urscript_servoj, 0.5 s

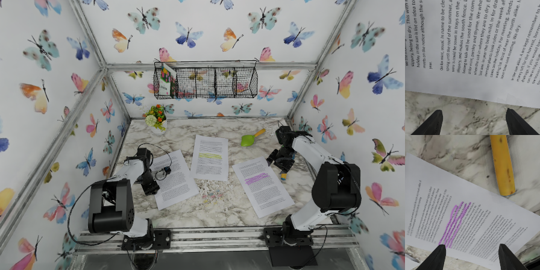R joints -1 95 71 -67 1 45, 285 -309 105, -1 0 -100, -72 -69 1, 60. L joints 4 86 46 -50 2 63, 226 318 42, 2 -2 -100, -86 -51 0, 70. Camera -122 73 873, 63 -2 -77, -2 -100 0
servoj([-0.0154, 1.6643, 1.2426, -1.1688, 0.0139, 0.7910]) # right
rq_move(92) # right
servoj([0.0718, 1.4923, 0.8026, -0.8719, 0.0348, 1.1045]) # left
rq_move(67) # left

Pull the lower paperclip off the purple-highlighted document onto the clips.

rq_move(93) # right
servoj([0.0993, 1.5509, 0.7636, -0.7986, 0.0054, 1.1588]) # left
